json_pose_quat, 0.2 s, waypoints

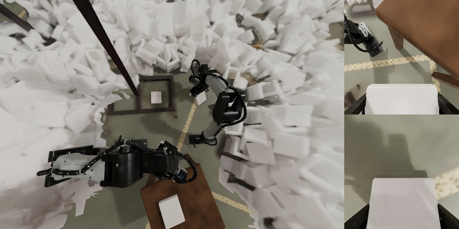R 369 -257 45, 1 0 -100, 54 -84 0, 86. L -50 -4 304, -30 -43 -85, -83 56 1, 85. Camera 74 -6 772, 17 -5 -98, -8 -100 4
{"right": {"position": [0.369, -0.257, 0.045], "rotation": [0.002, 0.960, 0.280, 0.002], "gripper": 0.086}, "left": {"position": [-0.050, -0.004, 0.304], "rotation": [0.240, 0.453, -0.850, 0.123], "gripper": 0.085}}

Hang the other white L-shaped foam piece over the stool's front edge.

{"right": {"position": [0.370, -0.259, 0.044], "rotation": [0.000, 0.961, 0.276, -0.002], "gripper": 0.081}, "left": {"position": [-0.093, 0.002, 0.334], "rotation": [0.298, 0.342, -0.878, 0.152], "gripper": 0.084}}
